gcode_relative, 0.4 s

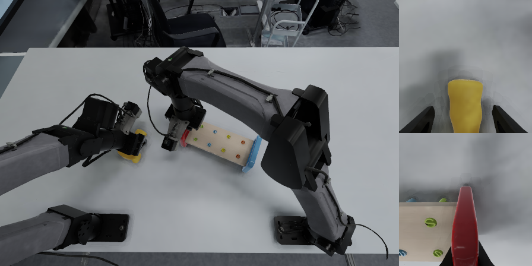R 295 45 69, -2 -2 -100, 40 92 -2, 16. L 268 229 28, 39 -16 -91, -37 -93 1, 71. Camera 60 2 563, 40 1 -92, 1 -100 -1

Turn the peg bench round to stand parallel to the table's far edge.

T1 G91 G1 X-1.4 Y0.6 Z0.2 A0.0 B0.0 C0.0 S0.0
T2 G91 G1 X0.0 Y0.0 Z0.0 A0.0 B0.0 C0.0 S65.7
